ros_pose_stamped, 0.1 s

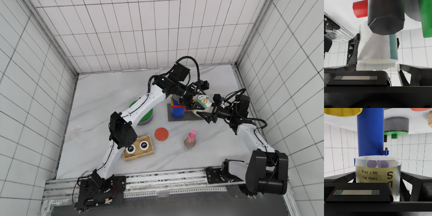R 299 -200 191, 49 84 -21, -86 51 0, 73. L 300 -197 244, -21 -83 -51, 97 -25 1, 77. Camera -121 13 933, 50 -2 -86, -7 -100 -2
right_pose: {position: {x: 0.2994, y: -0.1999, z: 0.1911}, orientation: {x: -0.386, y: 0.676, z: 0.313, w: 0.544}}
right_gripper: {position: 0.0731}
left_pose: {position: {x: 0.2999, y: -0.1971, z: 0.2445}, orientation: {x: 0.689, y: 0.529, z: -0.390, w: 0.305}}
left_gripper: {position: 0.0765}

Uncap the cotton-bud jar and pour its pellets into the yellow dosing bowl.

right_pose: {position: {x: 0.2990, y: -0.1997, z: 0.1917}, orientation: {x: -0.387, y: 0.675, z: 0.314, w: 0.545}}
right_gripper: {position: 0.0692}
left_pose: {position: {x: 0.2957, y: -0.1925, z: 0.2520}, orientation: {x: 0.690, y: 0.536, z: -0.393, w: 0.286}}
left_gripper: {position: 0.0705}
